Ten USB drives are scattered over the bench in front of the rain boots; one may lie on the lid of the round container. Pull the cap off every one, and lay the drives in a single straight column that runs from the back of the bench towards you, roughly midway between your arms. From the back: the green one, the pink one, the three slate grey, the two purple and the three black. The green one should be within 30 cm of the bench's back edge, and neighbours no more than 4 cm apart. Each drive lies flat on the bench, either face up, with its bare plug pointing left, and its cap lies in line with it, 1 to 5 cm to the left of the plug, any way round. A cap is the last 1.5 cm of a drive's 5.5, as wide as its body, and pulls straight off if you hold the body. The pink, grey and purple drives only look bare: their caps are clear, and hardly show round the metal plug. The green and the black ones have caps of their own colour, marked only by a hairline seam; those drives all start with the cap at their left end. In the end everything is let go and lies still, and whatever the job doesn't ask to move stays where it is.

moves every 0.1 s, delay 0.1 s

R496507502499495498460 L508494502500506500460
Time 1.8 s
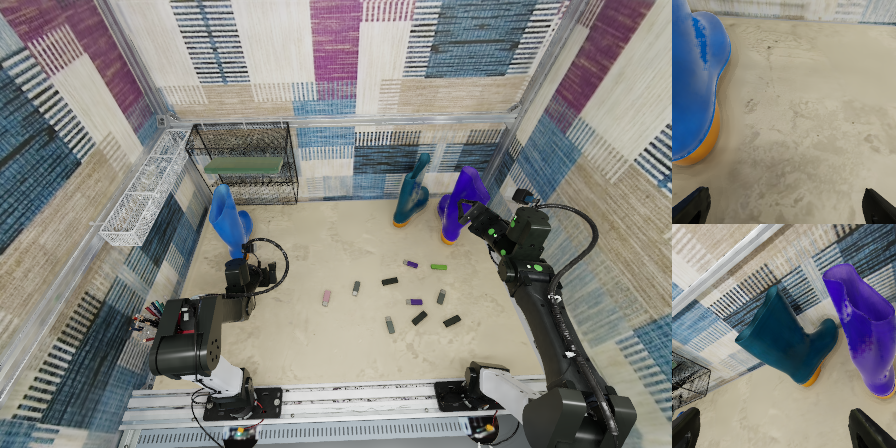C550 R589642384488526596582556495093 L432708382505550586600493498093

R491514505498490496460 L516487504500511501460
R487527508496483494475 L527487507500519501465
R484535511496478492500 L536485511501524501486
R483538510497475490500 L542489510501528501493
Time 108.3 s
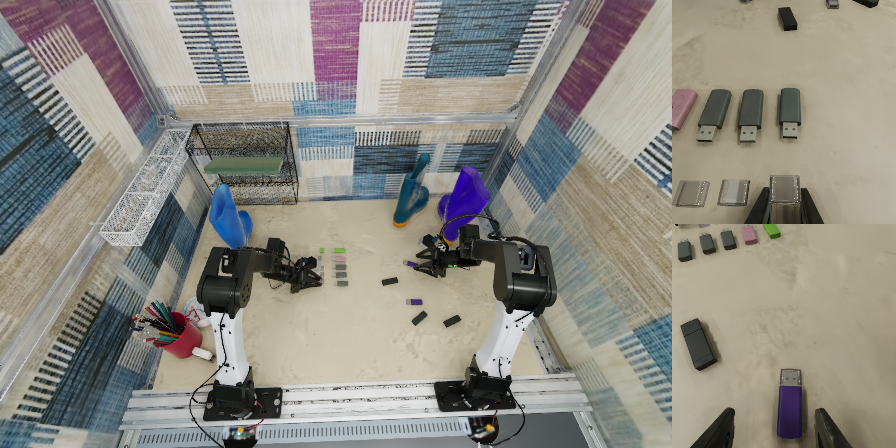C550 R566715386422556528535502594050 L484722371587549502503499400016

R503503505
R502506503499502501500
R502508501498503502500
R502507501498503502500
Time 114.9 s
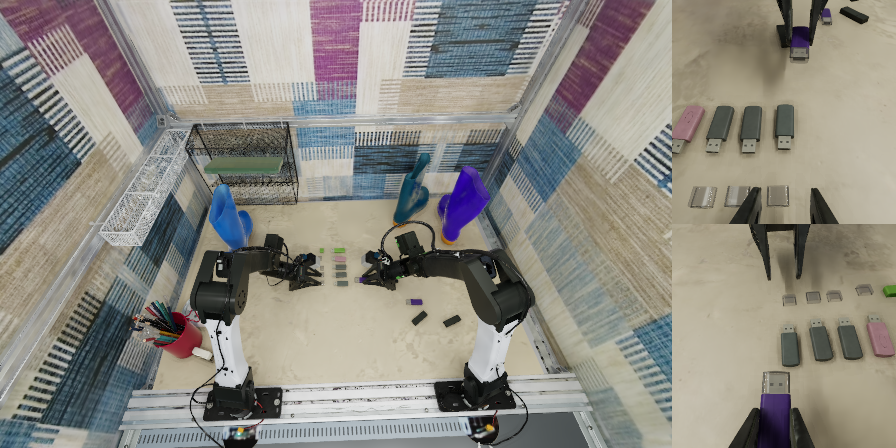C550 R517712366416555502504503600019 L483713370587549502503500400029

R476503501502500499490 L519504488498500503500
R476507503502500500490 L523513483497500504500
R476508503502499500490 L524515485498500505500
R481504507 L518512494501498505500
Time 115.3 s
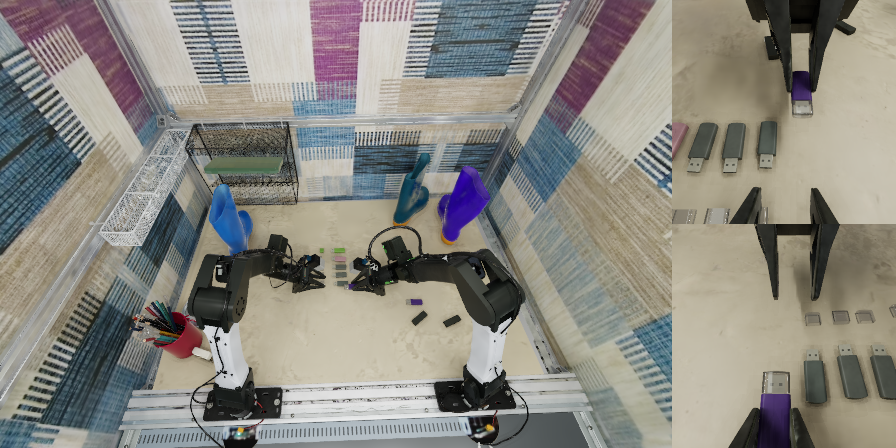C550 R508715361417556496499504600019 L489713364587550498500496400029

R484500510503501500490 L513511501502497505511
R487498512504502500490 L510512504503497505511
R489499512503502500490 L509512505503497504506
R491500511503502500490 L508513503502497504500
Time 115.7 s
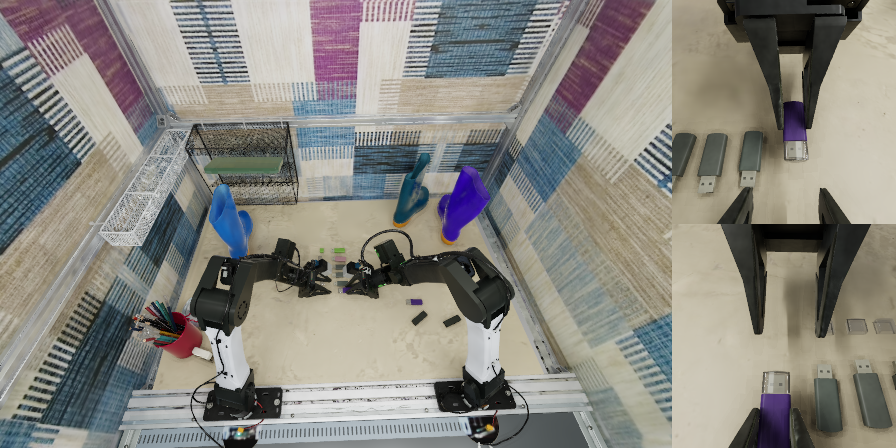C550 R504717361417555495497504600019 L492714363586551499501497400039

R491501510502502500490 L507513502501498504500
R491500510502502500490 L508513503501498504500
R491500510503502500490 L508514502501498504500
R493497511503502500490 L506514502500498504500
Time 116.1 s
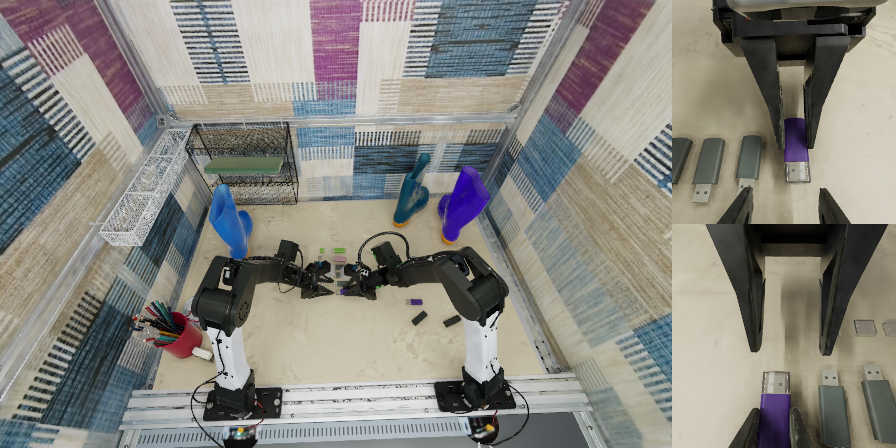C550 R503720361417556495496504600019 L494715363585552500501499400039

R494495511503502500490 L504514502500498504500
R496494511503503500490 L502513503500498503500
R496494511503503500490 L502513502500498503500
R497495510502503500490 L502513501499499503500
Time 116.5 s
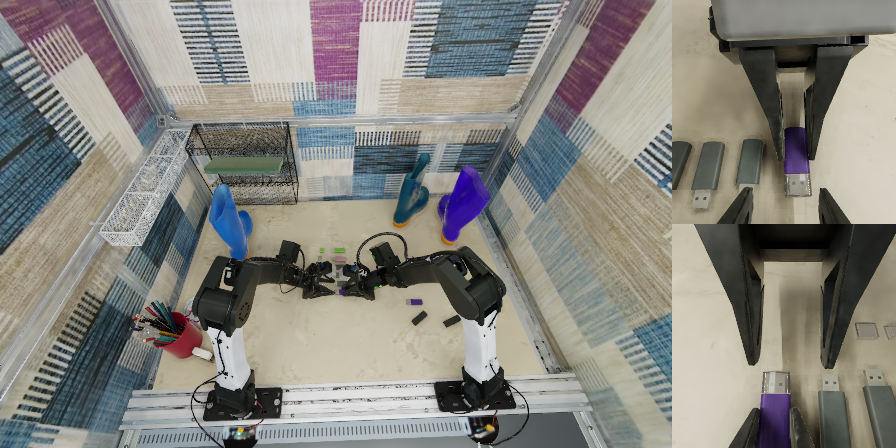C550 R502720361417556495496503600019 L495716363585552501502499400039

R497495509 L502513501499499503500
R498495509 L502512501499499503500
R498495509 L502512501499499503500
R498495509 L501512501499499503500
R498495509 L502512501499499503500
R498495509 L502512501499499503500
R498495509 L502512501499499503500
R498496508 L502512501499499503500
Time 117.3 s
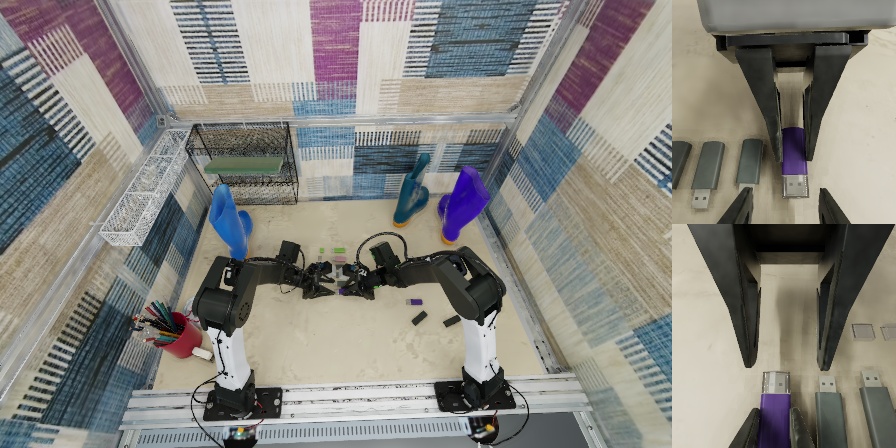C550 R502720362417555496497503600019 L495716363585552501502500400039

R498497506 L501512501499499503500
R499498503 L501512501499499503500
R500499502 L501510501499499503500
R500499502 L501507501
